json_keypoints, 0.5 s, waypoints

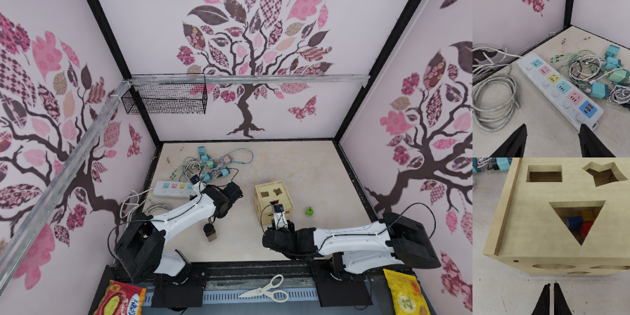R 172 -73 97, 77 16 -62, 19 -98 -1, 7. L 270 248 178, 64 60 -48, 68 -73 -1, 52. Camera -139 85 884, 65 -1 -76, -2 -100 -1
{"right": {"points": [80.1, -91.7, 171.6, 169.7, -59.9, 97.2, 174.8, -86.2, 97.0]}, "left": {"points": [193.8, 175.9, 235.7, 295.1, 221.5, 177.6, 245.9, 274.5, 178.3]}}

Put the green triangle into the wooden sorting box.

{"right": {"points": [135.5, -162.2, 278.3, 186.6, -127.6, 167.8, 206.6, -204.6, 182.5]}, "left": {"points": [193.7, 176.0, 235.6, 294.9, 221.7, 177.7, 246.1, 274.2, 178.3]}}
